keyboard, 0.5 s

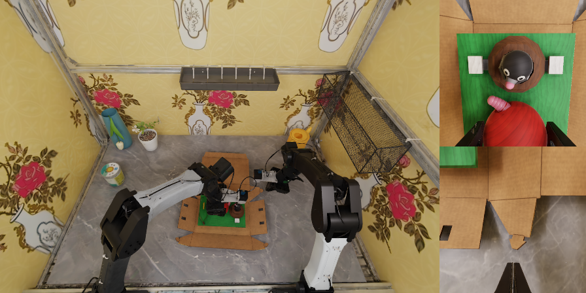R 219 782 453, -37 93 3, 4 -1 100, 0. L 20 762 362, 30 96 2, -5 3 -100, 57. Camera 845, 1 75 66, 100 -1 0

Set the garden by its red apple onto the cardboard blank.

L> d2 f4 x16
